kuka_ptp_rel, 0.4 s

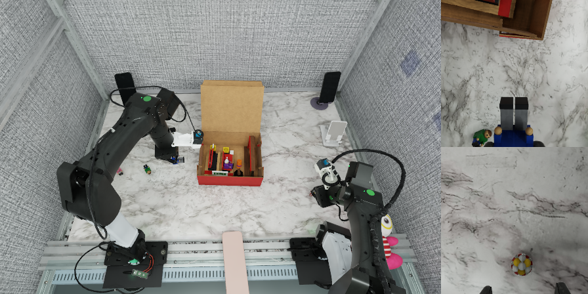R joints -23 41 26 -50 -18 -34, 178 -323 70, 49 12 -86, 25 -97 0, 40. L joints -21 94 89 -83 8 62, 265 176 178, -2 -14 -99, -99 -11 4, 25. Camera -144 30 856, 55 -1 -84, -2 -100 0

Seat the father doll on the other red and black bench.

R: GRIP(41.1)
L: PTP_REL {A1 -5.20, A2 7.44, A3 4.12, A4 3.62, A5 0.05, A6 -0.16}
L: GRIP(14.6)
